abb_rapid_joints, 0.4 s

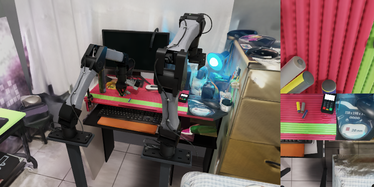R joints -13 77 98 -84 -6 -12, 276 -272 316, 46 1 -89, 1 -100 -1, 92. L joints -14 137 112 -65 0 69, 447 118 21, 0 1 -100, -99 -12 0, 29. Camera -626 -267 669, 84 21 -50, 24 -97 0
T_ROB_R: MoveAbsJ [-13.2,76.7,97.8,-84.2,-5.9,-11.7], vmax, fine, tool0;
T_ROB_R: g_MoveTo 92.0;
T_ROB_L: MoveAbsJ [-14.4,136.7,112.5,-65.2,0.1,68.7], vmax, fine, tool0;
T_ROB_L: g_MoveTo 28.9;

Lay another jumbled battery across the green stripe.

T_ROB_L: MoveAbsJ [-14.4,136.9,112.6,-65.6,0.3,68.7], vmax, fine, tool0;
T_ROB_L: g_MoveTo 20.7;
